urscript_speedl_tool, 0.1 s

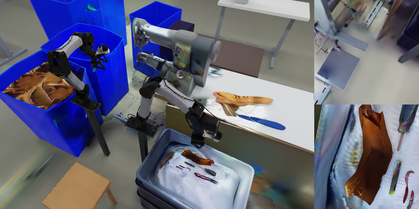R 234 928 549, 22 97 -7, -28 -1 -96, 67. L -362 809 1092, 65 76 -5, 1 -8 -100, 91. Camera 1021, 0 75 66, 100 0 0

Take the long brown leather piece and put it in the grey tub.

speedl(in_tool([0.000, 0.000, 0.000, 0.00, 0.00, 0.00]), a=5) # right
rq_move(67) # right
speedl(in_tool([0.000, 0.000, 0.000, 0.00, 0.00, 0.00]), a=5) # left
rq_move(1) # left
